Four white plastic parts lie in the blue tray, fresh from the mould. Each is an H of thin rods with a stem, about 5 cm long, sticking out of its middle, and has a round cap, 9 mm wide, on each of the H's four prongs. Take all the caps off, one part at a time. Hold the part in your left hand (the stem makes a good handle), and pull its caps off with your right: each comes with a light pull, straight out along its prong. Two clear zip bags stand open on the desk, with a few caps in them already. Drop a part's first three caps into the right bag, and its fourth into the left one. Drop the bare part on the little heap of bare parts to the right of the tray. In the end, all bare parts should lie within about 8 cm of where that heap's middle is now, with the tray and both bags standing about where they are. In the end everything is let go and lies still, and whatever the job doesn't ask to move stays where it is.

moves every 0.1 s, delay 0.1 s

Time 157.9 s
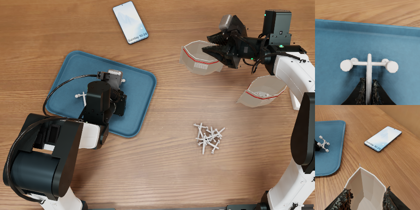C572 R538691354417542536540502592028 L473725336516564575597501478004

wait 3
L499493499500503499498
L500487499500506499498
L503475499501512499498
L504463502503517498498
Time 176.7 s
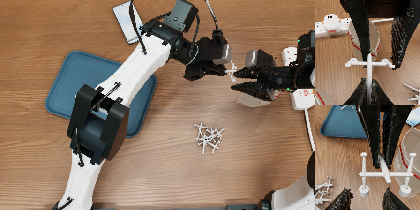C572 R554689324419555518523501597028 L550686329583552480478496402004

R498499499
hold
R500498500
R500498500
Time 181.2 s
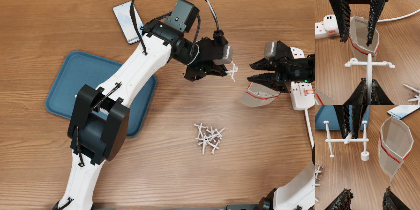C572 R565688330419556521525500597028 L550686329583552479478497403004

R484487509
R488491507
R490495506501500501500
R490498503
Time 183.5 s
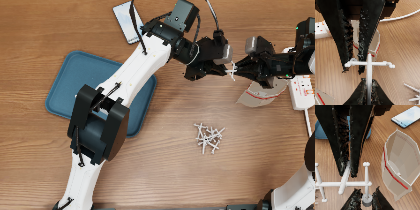C572 R555688333419555518523502597008 L550686329583553480478497402004

R501500501500500500493
hold
R507509500
R513518500499501501493
R515523498
R516527497
R518530496497501500493
R518529495496500500493
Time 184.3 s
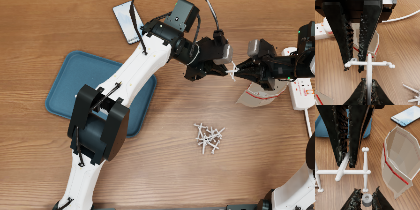C572 R558692332418554519524502597008 L550685329583552479478497403004

R521521496498500499493
R525513498
R521498503 L496503495500496503497
R516485511 L494504490501492506497
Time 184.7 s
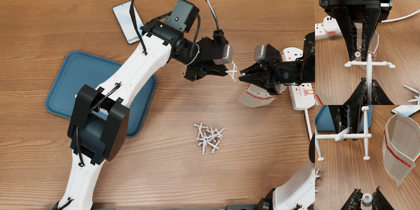C572 R562694330418554518525505597008 L550686329583552479478497403004

R499484521503498498493 L491506485500488509497
R486490526503498498493 L492501483500486509497
R474497527 L494501482499486509497
R475502521496500500493 L495504487498488508497
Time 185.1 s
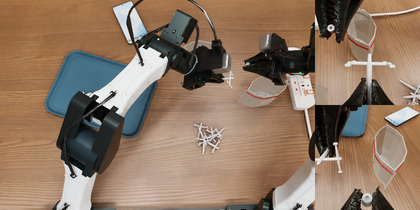C572 R560686337418554520522497597008 L548688323581558488487497401004

R476506522494502499493 L493509487497486509497
R476510527494503499493 L491512484497484510497
R472513530493503498493 L491511480497482511497
R470518529492503498493 L491510478498480512497
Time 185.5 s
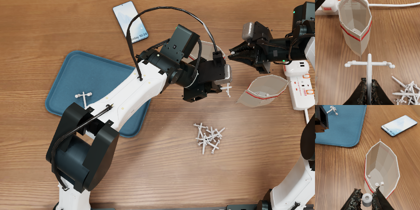C572 R550686344418554520521496598008 L546692317576565495499493400004

R471522530492503498493 L489512478498478513497
R479521524493504498493 L489512483499480512497
R483517517493503499493 L487515482499478513497
R484512513495503500493 L485517479499475514497
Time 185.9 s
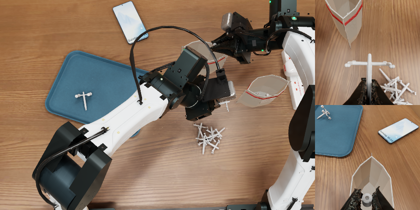C572 R541689351418554519522499598008 L545696308568573504514493401004

R490510511496502499493 L484520472499475514497
R494510507496502499493 L484519473500475513497
R500511506496502498493 L484516480501477511497
R502512506497502498493 L485518489501479510497
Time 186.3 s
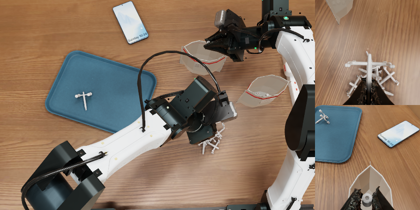C572 R538688352418553519522500597008 L542702295555583513532494405004

R502512506497501498493 L487518495501481509497
R502512506497501498493 L488519498501483508497
R501510505 L490517498502486506497
R501506502 L490517499501488506497
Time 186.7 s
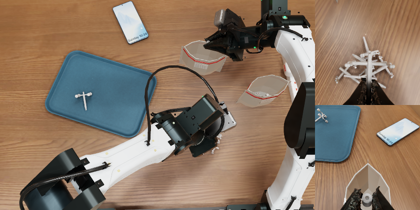C572 R538691353418555518523502597008 L540707292547586518543496410004

L491516499501490506497
L492513501501492505497
L493515501501493505497
L495518501500493505497
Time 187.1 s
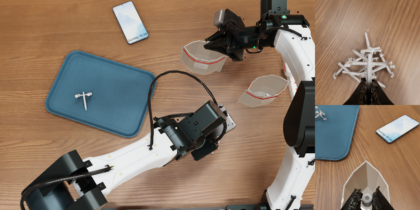C572 R538691354419555519524502597008 L540708292544587521548497412004

L496520501500494505497
L497520501500494505497
L497515502501494504497
L497512503501495503497
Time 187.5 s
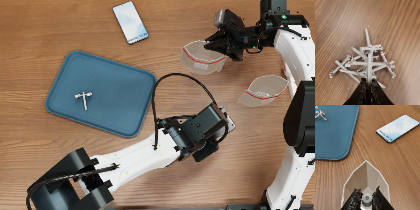C572 R538691353419555519524502597008 L540711291541589521550497413004

L497509504501496503497
L497508504501496503497
L497507504502496502497
L497506504502496502497
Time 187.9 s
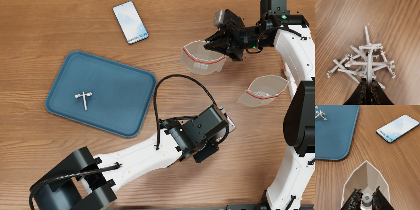C572 R538691353419555519524502597008 L540712291540589521551497414004

L498505503502497502497
L497505501
L498504500
L499502500
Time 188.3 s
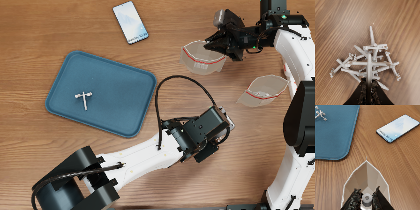C572 R538691353419555518524502597008 L539713292538589524553499415004

L499502499
L499502498
L499502498
L499501499
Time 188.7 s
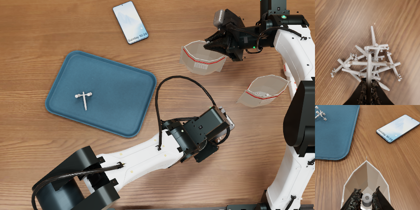C572 R538691353419555518524502597008 L539713292538589524554500416004

hold
hold
hold
R500500500500500500521 L500500500500500500521
R500500500500500500521 L500500500499500500521
